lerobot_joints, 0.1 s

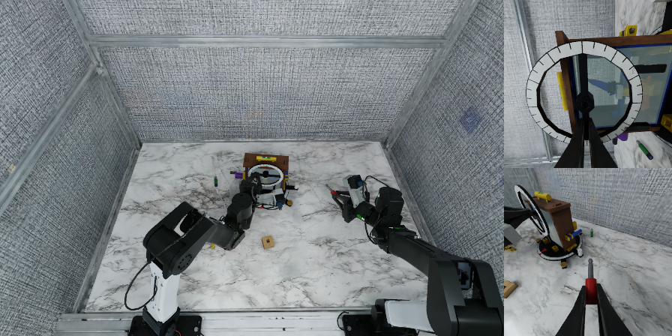R joints -3 78 29 22 -35 -15, 367 -228 139, 77 53 -37, 56 -83 0, 15. L joints -39 114 46 67 -24 91, 435 42 160, 97 -25 0, 0 3 -100, 8. Camera -119 60 885, 63 0 -78, -1 -100 0
{"right_j1.pos": -2.9, "right_j2.pos": 77.8, "right_j3.pos": 29.4, "right_j4.pos": 22.3, "right_j5.pos": -34.6, "right_j6.pos": -15.2, "right_grip.pos": 15, "left_j1.pos": -38.5, "left_j2.pos": 113.6, "left_j3.pos": 46.4, "left_j4.pos": 66.7, "left_j5.pos": -24.3, "left_j6.pos": 91.5, "left_grip.pos": 8}

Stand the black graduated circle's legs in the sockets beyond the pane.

{"right_j1.pos": -2.9, "right_j2.pos": 77.8, "right_j3.pos": 29.4, "right_j4.pos": 22.3, "right_j5.pos": -34.6, "right_j6.pos": -15.2, "right_grip.pos": 0, "left_j1.pos": -38.4, "left_j2.pos": 114.3, "left_j3.pos": 46.4, "left_j4.pos": 67.3, "left_j5.pos": -24.1, "left_j6.pos": 91.4, "left_grip.pos": 0}
